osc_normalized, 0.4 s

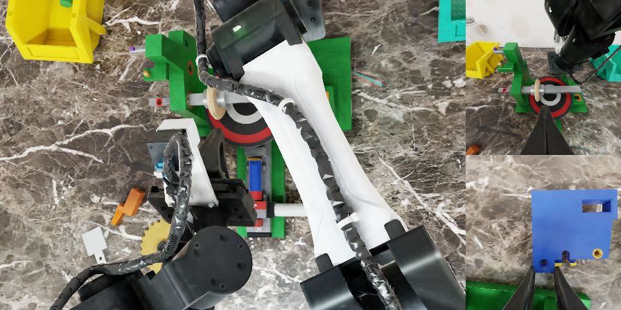R 536 -37 30, 45 6 -89, 15 -99 0, 28. L 353 17 136, 88 2 -47, 2 -100 0, 0. Camera 299 -189 692, 7 32 -95, 3 -95 -32

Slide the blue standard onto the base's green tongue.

[0.001, -0.003, 0.011, 0.000, -0.003, -0.004, 1.00, 0.000, 0.000, 0.000, 0.000, 0.000, 0.000, 1.00]
